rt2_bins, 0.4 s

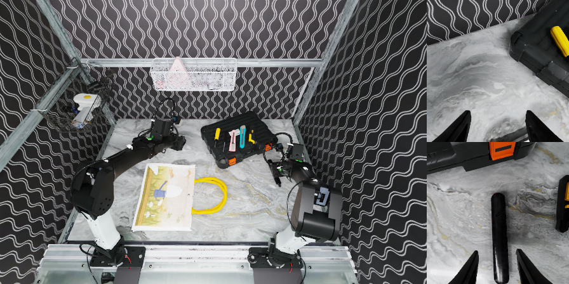R 367 -369 65, 52 5 -85, 15 -99 4, 42. L 481 107 152, 69 -28 -67, -38 -92 0, 59. Camera -120 -68 882, 62 1 -78, 1 -100 0

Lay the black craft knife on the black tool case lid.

0 127 127 127 128 129 127 137 128 128 128 128 128 128 91
